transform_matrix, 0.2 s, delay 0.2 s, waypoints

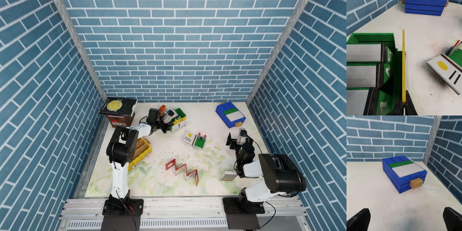R 356 -346 131, 97 -21 -15, -19 -98 11, 92. L 473 52 89, 42 -74 -52, -86 -51 2, 3. Camera -130 60 895, 65 -1 -76, -1 -100 1
right matrix: 0.170 -0.189 0.967 0.356 0.082 -0.975 -0.205 -0.346 0.982 0.114 -0.151 0.131; gripper: 0.092
left matrix: 0.279 -0.862 0.424 0.473 -0.436 -0.507 -0.744 0.052 0.856 0.023 -0.517 0.089; gripper: 0.003

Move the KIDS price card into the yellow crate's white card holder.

left matrix: 0.262 -0.858 0.442 0.475 -0.434 -0.513 -0.740 0.052 0.862 0.002 -0.507 0.125; gripper: 0.000
